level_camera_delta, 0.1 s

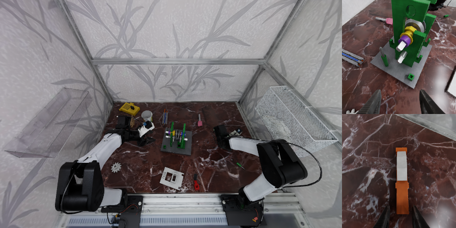R 396 761 389, 57 71 42, 57 2 -82, 31. L -110 648 366, 78 56 29, 36 -1 -93, 54. Camera 800, 0 77 64, 100 0 0

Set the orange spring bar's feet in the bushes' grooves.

R507506503499499499499 L500500500500500500501
